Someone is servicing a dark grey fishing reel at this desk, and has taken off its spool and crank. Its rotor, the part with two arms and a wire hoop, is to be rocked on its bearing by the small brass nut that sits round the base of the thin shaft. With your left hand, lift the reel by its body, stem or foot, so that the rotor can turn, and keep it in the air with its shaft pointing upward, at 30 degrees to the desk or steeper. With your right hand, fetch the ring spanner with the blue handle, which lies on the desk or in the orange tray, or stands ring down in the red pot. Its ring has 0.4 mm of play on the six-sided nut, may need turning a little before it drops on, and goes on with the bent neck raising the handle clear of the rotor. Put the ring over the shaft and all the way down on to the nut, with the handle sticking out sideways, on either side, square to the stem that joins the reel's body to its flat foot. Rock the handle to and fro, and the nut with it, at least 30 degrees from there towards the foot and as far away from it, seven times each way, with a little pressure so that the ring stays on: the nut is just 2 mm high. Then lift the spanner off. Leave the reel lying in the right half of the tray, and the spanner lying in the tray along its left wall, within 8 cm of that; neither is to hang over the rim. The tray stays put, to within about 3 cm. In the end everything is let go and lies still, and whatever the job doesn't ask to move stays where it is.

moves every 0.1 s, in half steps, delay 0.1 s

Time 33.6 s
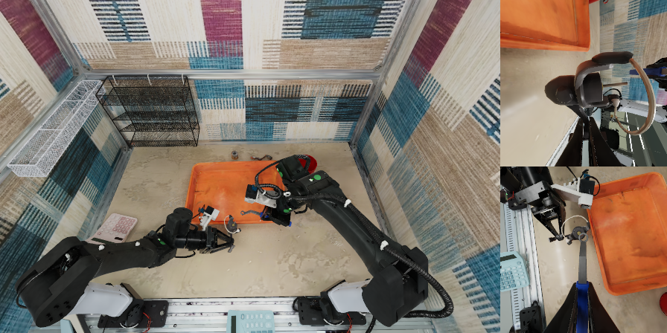C551 R507670337447585507520504598015 L483691326592538509539409490010

R499494496504500504490 L520450500523510483490
R499492496504500504490 L520450500521510484490
R499492496504500504490 L520450500521510484490
R499492496504500504490 L520450500521510484490
R499492496504500504490 L520450500521510484490
R500492497504500504490 L520450500521510484490
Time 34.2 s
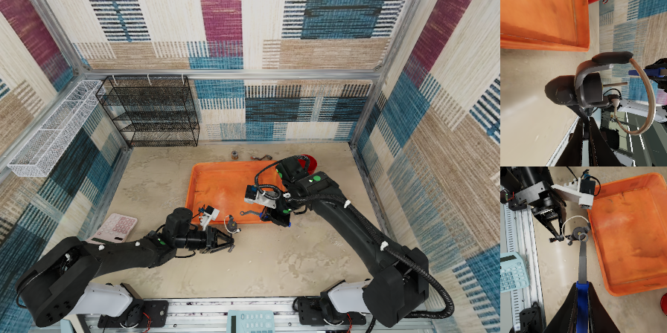C551 R506670337447584507520505598015 L483691325592538508539408489010

R500492497504500504490 L518452501520508483490
R500494497 L514456506517506486490
R501494496 L510464507514502489490
R501496496 L507472507510502493490
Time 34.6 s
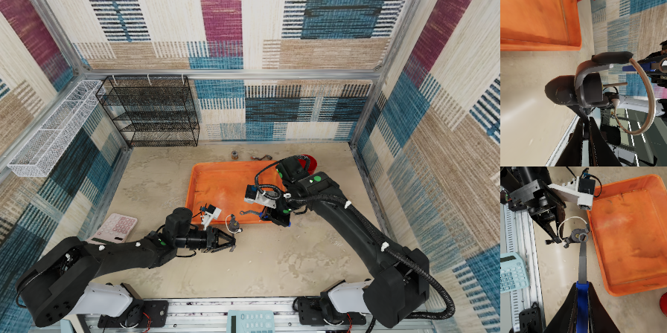C551 R506670337447584508520504598015 L484688325594534507535408484010

R501496496 L507474507510500493490
R501496496 L507476507508500494490
R500494497 L507476507508500494490
R500494497 L504476507508500494490
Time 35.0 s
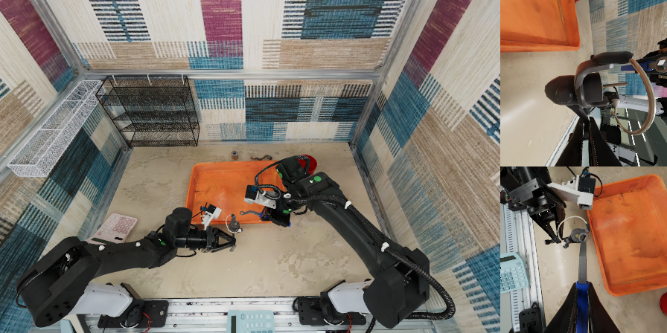C551 R506670337447584508520504598015 L484688325594533507534408483010

R500494497 L506476508508500494490
R500496497 L504476507508500494490
R500496497 L506476508507500493490
R500498497 L504476507507500493490
L504476507506500494490
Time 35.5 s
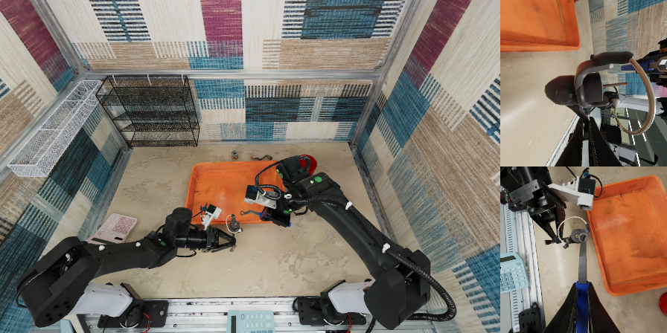C551 R506669337446584508520503598015 L485688325594533506534408482010

R500496497 L504478507506500494490
R500496497 L504480507507498496490
R499496499 L504478510507498496490
R499496499 L504478510507498496490
R497498497 L504478510507498496490
R494502494 L504480510507498496490
R492508491 L504480510507498496490
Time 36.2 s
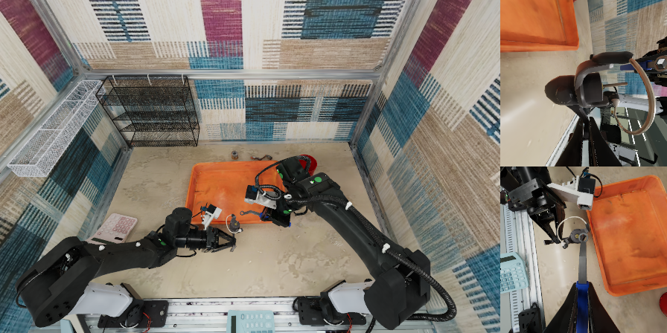C551 R506670337446584508521503598015 L485688325594533506533407482010

R487512490 L503480508507498496490
R489510491 L504480510507498496490
R489510494 L503480508507498496490
R493504499 L504480510507498496490
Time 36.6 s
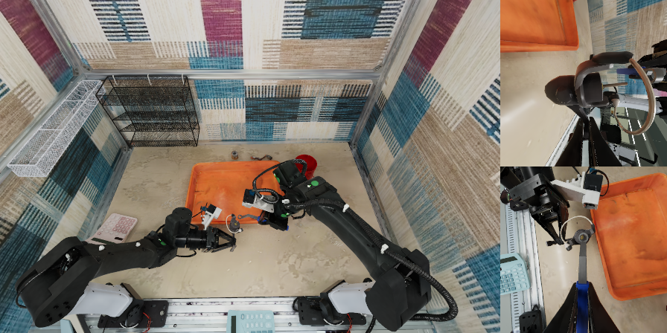C551 R505672335446584507519505598015 L485688325594533506533407482010

R496502501 L503480508506498494490
R499500504 L503480508506498494490
R501500504 L503480508507498496490
R501500504 L503482508506498497490
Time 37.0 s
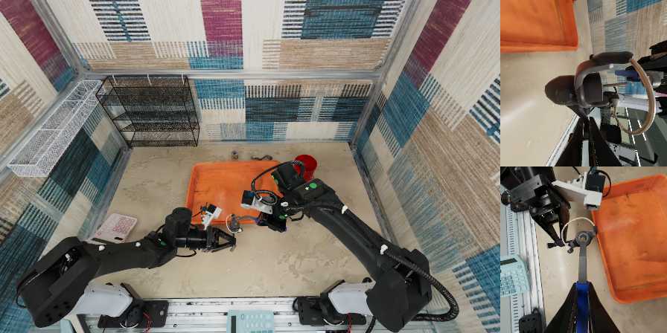C551 R503673334445583507520505598015 L485687325594533506533407482010

R503500503 L503482508504498496490
R503502503 L503482508504498496490
R503502503 L503482508504498496490
R503502503 L503482508504498496490
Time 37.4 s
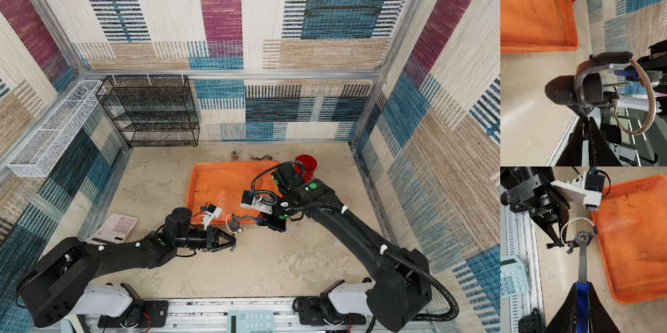C551 R503673334445583507520505598015 L485687325594532506533407481010

L503482508504498496490
L503482508504498496490
R503502503 L504484507504498496490
R501502501 L503486506
R501502501 L501492504
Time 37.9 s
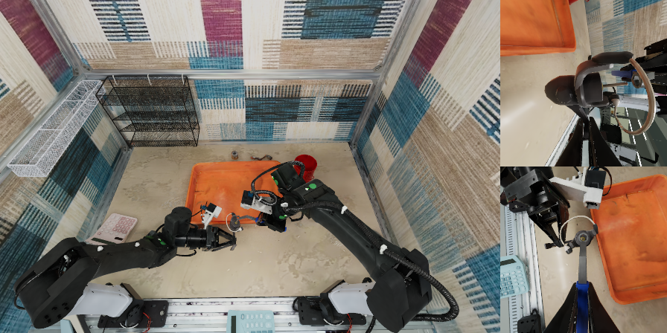C551 R503673334445583507520504598015 L485686325595531507532407480010

L501496504
L501496504
R503502503 L501496504
L501498504
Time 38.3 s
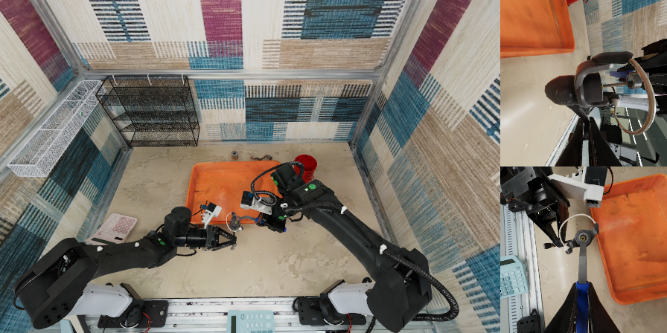C551 R503674334445583507520504598015 L485685325595531507532407480010

R501506501 L500498503
R499508501
R497510503
R497508503
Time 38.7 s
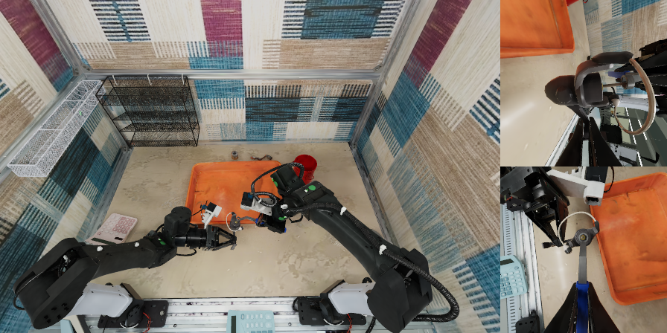C551 R503675334445583508520504598015 L485685325595531507532407479010

R499506504
R499504504
R499504504
R500502503
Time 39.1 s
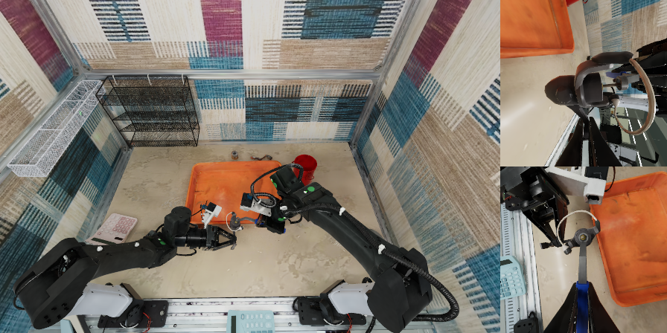C551 R503676334445583508520504598015 L485685325595530507531407480010

hold
hold
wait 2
R499504501
R499504501
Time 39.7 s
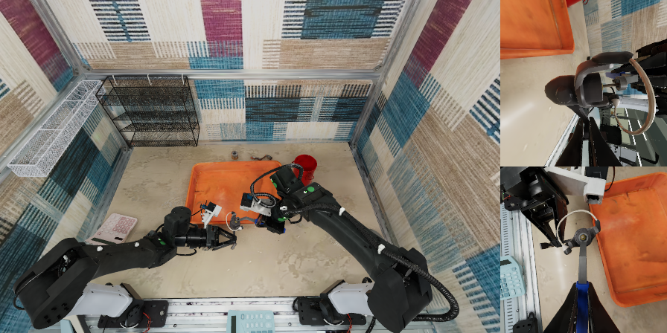C551 R503676334445583508520503598015 L485685326595530508531407480010

R499508501
R497512503501498499490
R497512503
R494512503
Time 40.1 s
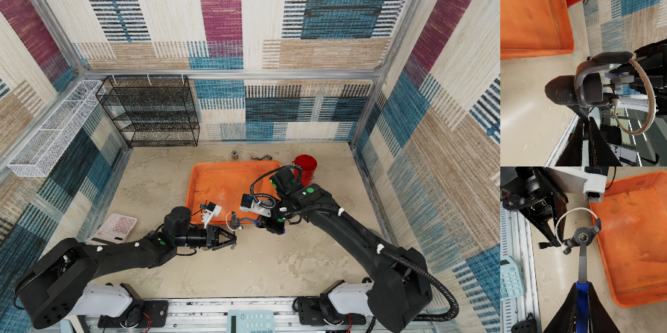C551 R502677334445583509520503598015 L485685326595530508531407480010

R496512504
R497512503
R497512503
R497512503
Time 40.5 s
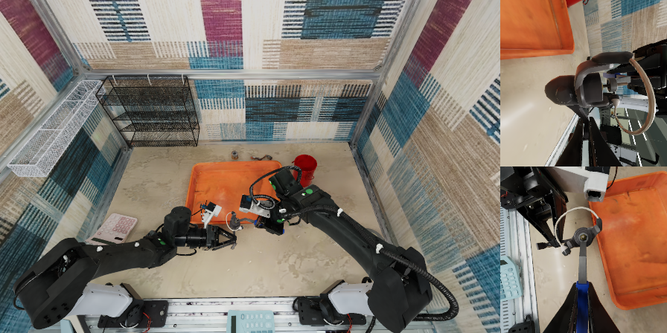C551 R502678335445583509520502598015 L485685326595530508531407480010

R496514501
R496514501
R496514501
R496512504
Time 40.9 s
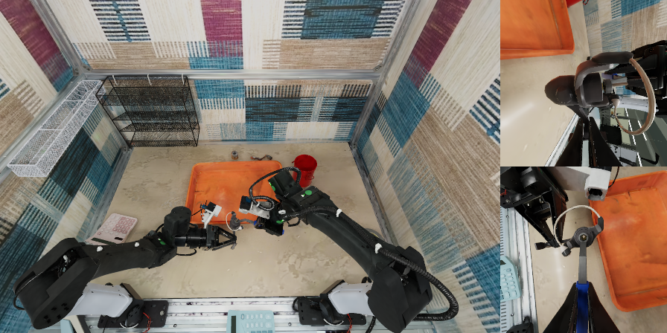C551 R502679334445583509519502598015 L485685326595530508531407480010

R496512504
R497512503
R499512501
R499512501
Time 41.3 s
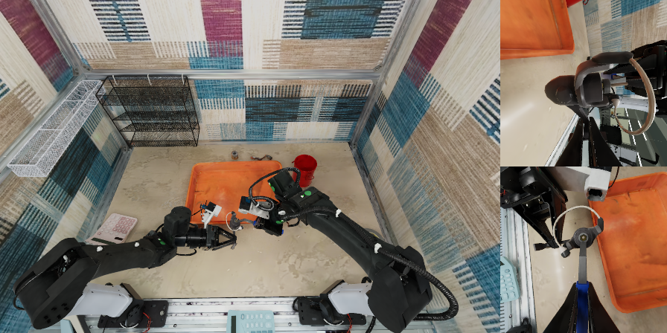C551 R501679335445583510519501598015 L485685326595530508531407480010

R499510501
R499510501
R499510501
R499510501
R499510501
R499510501
R499506501
R500506500
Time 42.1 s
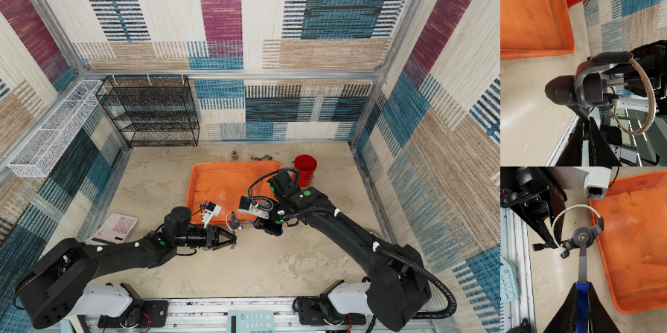C551 R501680335445583509519502598015 L485685326595531508532407480010

R501504499
R501504499
R501504499
R501504499
R501504499
R501504499
R501504499
R501504499
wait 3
R500502494496508499490
R497504489494516500490
R493502476487538501490
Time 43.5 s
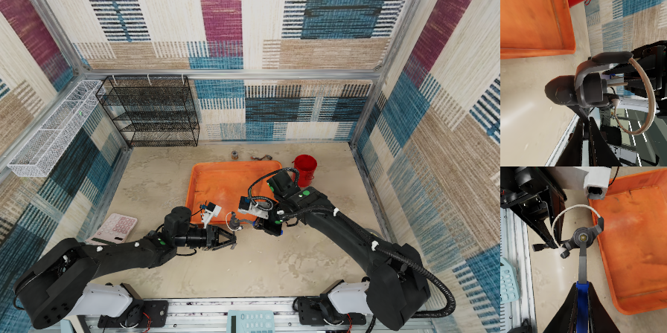C551 R501681335446583509521503598015 L485686326595531508532407481010

R490500467483556503490 L503494500
R486492463480572503490 L506488503506502497490
R483490463477578506490 L504488504506502497490
R483492472479566507490 L506488506506500497490
